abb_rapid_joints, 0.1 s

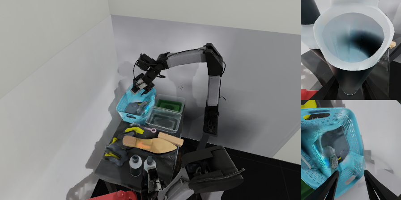R joints 1 99 80 -38 -2 -74, 446 -226 148, 53 5 -84, 82 -28 50, 62. L joints 29 95 28 -19 72 88, 250 203 50, 48 -82 -31, -87 -50 -3, 47. Camera 156 517 821, 20 -70 -69, -96 -28 0
T_ROB_R: MoveAbsJ [0.6,99.3,80.4,-38.0,-2.1,-74.0], vmax, fine, tool0;
T_ROB_R: g_MoveTo 62.1;
T_ROB_L: MoveAbsJ [29.4,95.2,28.3,-19.2,72.4,88.4], vmax, fine, tool0;
T_ROB_L: g_MoveTo 47.1;

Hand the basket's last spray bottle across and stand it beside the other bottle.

T_ROB_R: MoveAbsJ [0.2,111.7,96.8,-61.7,1.7,-73.0], vmax, fine, tool0;
T_ROB_R: g_MoveTo 62.3;
T_ROB_L: MoveAbsJ [29.9,95.0,25.1,-24.1,74.7,88.6], vmax, fine, tool0;
T_ROB_L: g_MoveTo 4.0;
